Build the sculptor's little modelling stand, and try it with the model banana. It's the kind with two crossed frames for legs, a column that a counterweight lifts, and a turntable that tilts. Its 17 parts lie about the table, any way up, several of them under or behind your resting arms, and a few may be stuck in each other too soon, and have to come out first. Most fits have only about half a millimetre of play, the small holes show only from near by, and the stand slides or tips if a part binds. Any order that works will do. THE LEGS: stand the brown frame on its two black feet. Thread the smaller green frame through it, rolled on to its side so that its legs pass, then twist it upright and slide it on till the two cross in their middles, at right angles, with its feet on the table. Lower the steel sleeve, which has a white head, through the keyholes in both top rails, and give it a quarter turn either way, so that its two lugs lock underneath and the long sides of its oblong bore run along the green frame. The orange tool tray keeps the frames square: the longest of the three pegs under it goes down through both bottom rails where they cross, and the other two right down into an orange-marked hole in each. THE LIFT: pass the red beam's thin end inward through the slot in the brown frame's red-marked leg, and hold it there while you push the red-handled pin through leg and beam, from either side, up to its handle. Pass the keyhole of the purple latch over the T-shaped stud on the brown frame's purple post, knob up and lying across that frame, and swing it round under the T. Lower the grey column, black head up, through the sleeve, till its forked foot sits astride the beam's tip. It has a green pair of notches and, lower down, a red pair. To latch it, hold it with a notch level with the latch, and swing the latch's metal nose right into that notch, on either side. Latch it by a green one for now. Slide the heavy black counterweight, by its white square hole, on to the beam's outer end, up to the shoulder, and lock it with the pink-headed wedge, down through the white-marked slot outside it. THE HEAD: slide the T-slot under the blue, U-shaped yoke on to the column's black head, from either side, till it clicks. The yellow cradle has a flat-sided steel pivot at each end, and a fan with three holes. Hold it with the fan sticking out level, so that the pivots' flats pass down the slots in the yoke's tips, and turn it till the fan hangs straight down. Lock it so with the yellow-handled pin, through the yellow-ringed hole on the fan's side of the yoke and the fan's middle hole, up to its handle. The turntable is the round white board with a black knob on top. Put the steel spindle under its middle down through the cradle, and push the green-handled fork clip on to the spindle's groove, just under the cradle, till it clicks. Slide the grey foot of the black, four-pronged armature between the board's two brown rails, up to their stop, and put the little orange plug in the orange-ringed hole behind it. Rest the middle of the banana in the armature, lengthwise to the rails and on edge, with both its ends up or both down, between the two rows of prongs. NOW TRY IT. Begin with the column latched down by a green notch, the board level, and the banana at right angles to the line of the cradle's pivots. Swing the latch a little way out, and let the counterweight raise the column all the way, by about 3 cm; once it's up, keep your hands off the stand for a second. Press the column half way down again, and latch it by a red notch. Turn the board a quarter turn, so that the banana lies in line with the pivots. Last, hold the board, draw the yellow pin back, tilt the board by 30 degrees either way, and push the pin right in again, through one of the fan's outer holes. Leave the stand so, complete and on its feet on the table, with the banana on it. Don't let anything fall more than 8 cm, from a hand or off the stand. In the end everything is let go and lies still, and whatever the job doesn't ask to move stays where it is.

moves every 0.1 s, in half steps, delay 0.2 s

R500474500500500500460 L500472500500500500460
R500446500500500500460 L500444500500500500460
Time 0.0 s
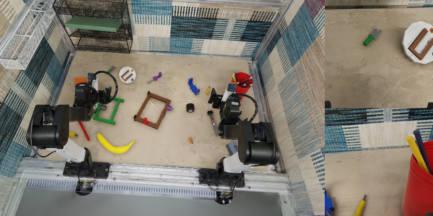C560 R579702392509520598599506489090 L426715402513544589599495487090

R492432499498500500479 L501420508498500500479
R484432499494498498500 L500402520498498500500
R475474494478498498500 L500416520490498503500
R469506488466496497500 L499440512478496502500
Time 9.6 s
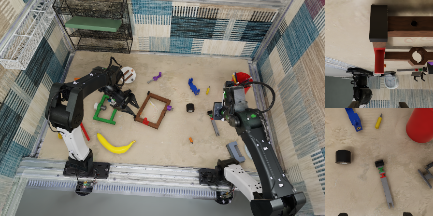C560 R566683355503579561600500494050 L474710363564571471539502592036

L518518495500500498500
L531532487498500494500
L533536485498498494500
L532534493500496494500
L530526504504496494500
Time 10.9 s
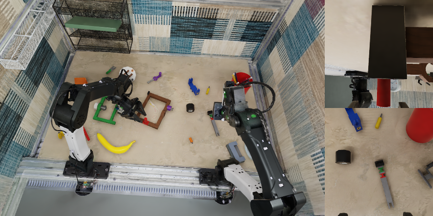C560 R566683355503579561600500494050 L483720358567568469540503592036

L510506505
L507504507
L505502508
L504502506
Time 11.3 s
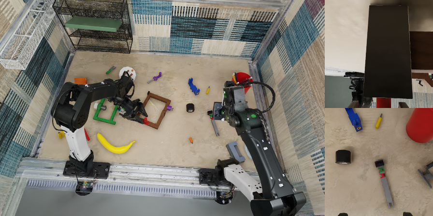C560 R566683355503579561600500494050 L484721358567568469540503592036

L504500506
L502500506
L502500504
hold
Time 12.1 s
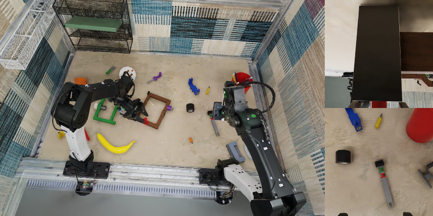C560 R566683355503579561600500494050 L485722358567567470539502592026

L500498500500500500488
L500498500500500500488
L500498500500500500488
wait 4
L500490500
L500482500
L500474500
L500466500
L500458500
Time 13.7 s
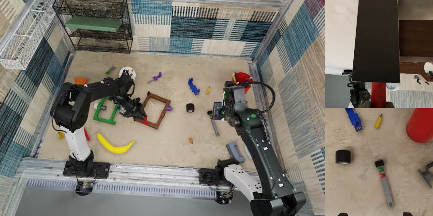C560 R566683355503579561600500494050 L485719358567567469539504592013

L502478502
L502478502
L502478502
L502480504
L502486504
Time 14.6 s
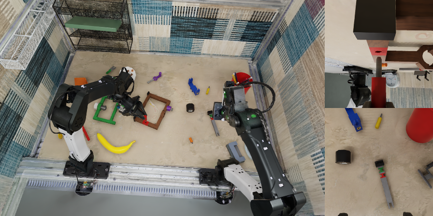C560 R566683355503579561600500494050 L485715358567567470539503592013

L500476502
L500450502
L491452509513504507490
L483468513521508514490
L473494514528512522490
L467512517532516528490
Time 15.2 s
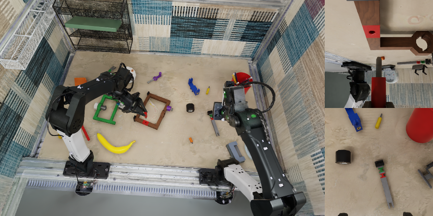C560 R566683355503579561600500494050 L485708360568568472539499592013

L464518523534518529490
L464516527538518529490
L465518533540518529490
L467520533541518531490
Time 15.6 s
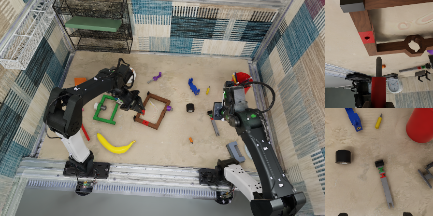C560 R566683355503579561600500494050 L482708362559578478545491589013

L467522539543520531490
L469524543543520531490
L470526549543520531490
L470526553545520531490
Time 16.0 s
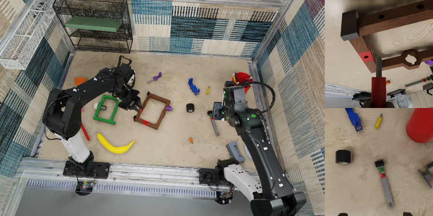C560 R566683355503579561600500494050 L479710364547587486554483583013

L471526559545518533490
L473528560545518533490
L473532562543518535490
L471534563543518535490
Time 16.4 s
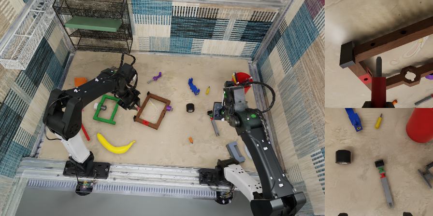C560 R566683355503579561600500494050 L476713369535594498563478574013

L469540563541518537490
L469546563539518537490
L469550563537516539490
L469554565537516541490
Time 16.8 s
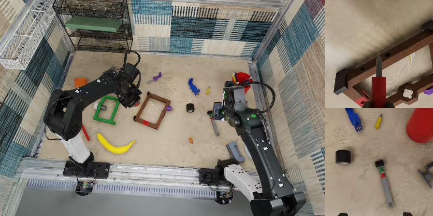C560 R566683355503579561600500494050 L474715376525596513572472563013

L467552565538514543490
L467550567538514543490
L467546569538512545490
L467544569538512545490
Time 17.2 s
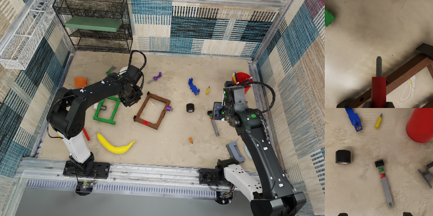C560 R566683355503579561600500494050 L471719383513595527581474553013

L465542567536510545490
L463540565536510545490
L468532553527506538490
L470528547527504536490
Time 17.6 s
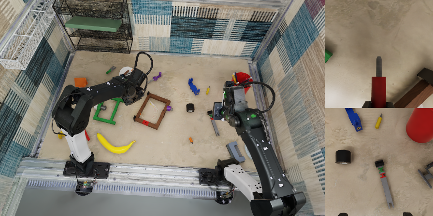C560 R566683355503579561600500494050 L469723390500591541587480545013

L471524542525504534490
L471526540523504534490
L472526532519502531490
L472526528516500529490
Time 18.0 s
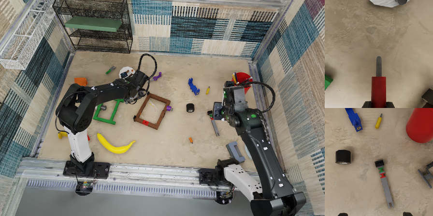C560 R566683355503579561600500494050 L467725396491586551591486540013

L474524526516500529490
L474526526516500529490
L472526526516500529490
L472526524514500529490
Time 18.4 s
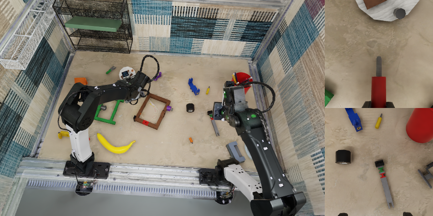C560 R566683355503579561600500494050 L465726399485582556592491538013

L476522520512500525490
L479520514510498519490
L481518510507498517490
L481520508505498516490
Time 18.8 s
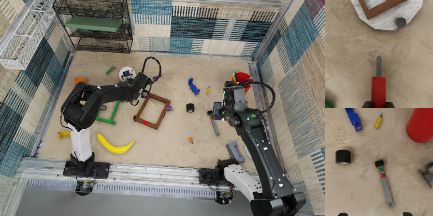C560 R566683355503579561600500494050 L464727401481578560593495536013

L480520506505498516490
L480522506503498514490
L484520503503498512490
L488510505503498508490
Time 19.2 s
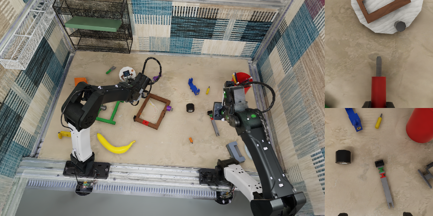C560 R566683355503579561600500494050 L464727402480577561593496536013

L494500504
L496496504
hold
hold
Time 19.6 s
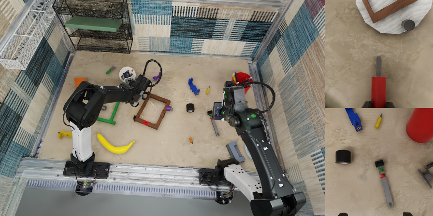C560 R566683355503579561600500494050 L462730402475575562593500537013

hold
L502510498
L502518498
L502522496498502500490
L502526496
L502520498496502498490
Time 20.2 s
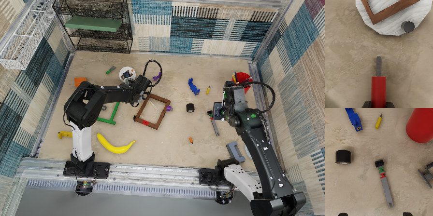C560 R566683355503579561600500494050 L462730403475574562593500537013

L504518500
L504520500
L506518498
L504516498
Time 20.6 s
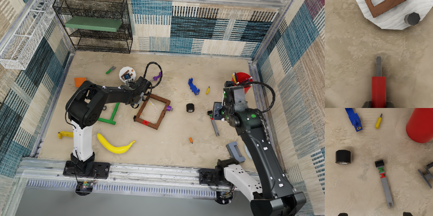C560 R566683355503579561600500494050 L462733402475575562593501537013

L504510498
L506506498
L506506498
L504506496
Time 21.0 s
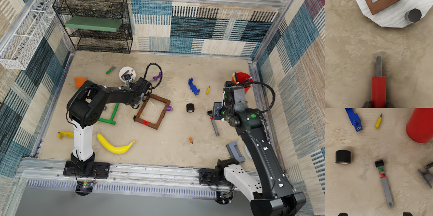C560 R566683355503579561600500494050 L462734402475575562593501537013

L504506496
L504506496
L504504498
hold
hold
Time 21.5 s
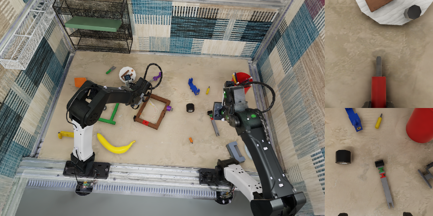C560 R566683355503579561600500494050 L462735402476575561593501536013

hold
R490516523504498500514 L500500500500500500521
R480532546508498497514 L500500500500500500521
R471546561510498497507 L500500500500500500517
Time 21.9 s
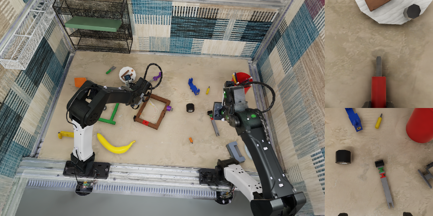C560 R566683355503579561600500494053 L462735402476575561593500536014

R467546569514498495500
R468542571518502497500 L500498500
R467536569522502498500
R467530563524504500500 L503482488
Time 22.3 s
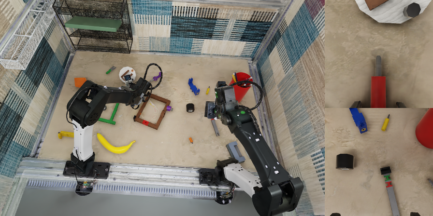C560 R561692362503578562600498498063 L462735402476576561593500536032

R467532559524504500500 L506468477
R466534551524504500500 L503444460
R468534547524504500500 L500420448502502500500
R479516536520504500500 L495424462
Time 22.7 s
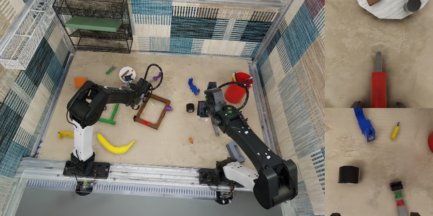C560 R556700369503574567600497500063 L463735400476577560594502535032

R478516532520504502500 L475426466506502498500
R476520530520504502500 L457436461502504500500
R470536522518504503500 L446434450500508502500
R469542519518504503500 L448422456500512500500
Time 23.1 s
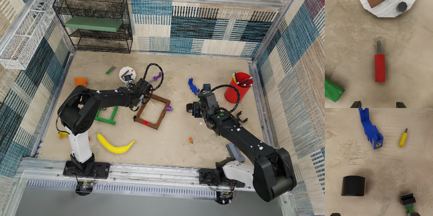C560 R552706373502569573600497500063 L463726394479576561595500532032

R471534514520504504500 L452422458500516500500
R475528514522504504500 L452428454498518500500
R477522510525506506500 L452436448496518502500
R478522506525506506500 L452436446496518502500
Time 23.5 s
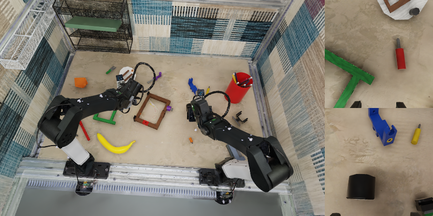C560 R547715373501565576600496502063 L456716387483576563596499527032

R480520500525506506500 L451436444496520502500
R484518497523506508500 L449436442494520502500
R490502503519506507500 L462458457494516502500
R492500501519506509500 L464460455494516504500
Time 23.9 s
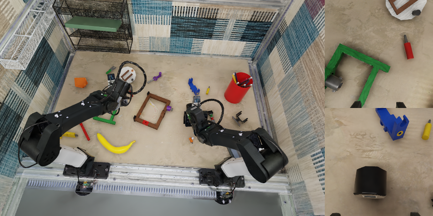C560 R543722371500560580600496502063 L449706379489576564598499519032

R492500497519506509500 L462460449492518505500
R493508491514504505500 L464460455494514502500
R498504496510504503500 L460448451498516500500
R500492506510506505500 L464448453496516500500
